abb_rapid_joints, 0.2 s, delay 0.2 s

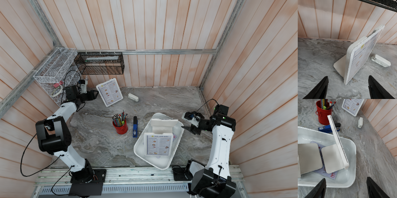R joints -27 62 65 -78 -53 -94, 225 -269 253, 50 64 -58, 87 -40 29, 66. L joints 14 102 74 -4 28 -2, 514 347 194, 83 -27 -48, -15 -95 27, 65. Camera -119 -61 883, 63 0 -77, -2 -100 -1
T_ROB_R: MoveAbsJ [-27.3,62.0,64.5,-78.0,-52.7,-93.6], vmax, fine, tool0;
T_ROB_R: g_MoveTo 66.2;
T_ROB_L: MoveAbsJ [13.6,102.4,74.0,-4.1,27.9,-2.4], vmax, fine, tool0;
T_ROB_L: g_MoveTo 65.3;

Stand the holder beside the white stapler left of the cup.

T_ROB_R: g_MoveTo 66.5;
T_ROB_L: MoveAbsJ [12.7,109.9,81.7,-6.9,34.3,2.7], vmax, fine, tool0;
T_ROB_L: g_MoveTo 83.9;
